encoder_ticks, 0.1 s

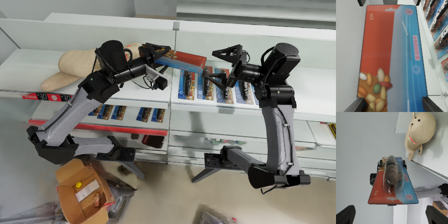R joints 3 58 81 -25 -74 88, 197 -122 499, 22 97 0, -1 0 -100, 91. L joints -43 63 82 -20 14 89, 233 33 495, 55 -83 -2, -1 1 -100, 61. Camera -195 4 842, 51 3 -86, 7 -100 1
2082,2707,2969,1766,1210,3048,91,1557,2759,2979,1826,2206,3064,61

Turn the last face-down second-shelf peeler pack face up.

2082,2706,2969,1765,1212,3051,92,1557,2759,2978,1833,2202,3063,20
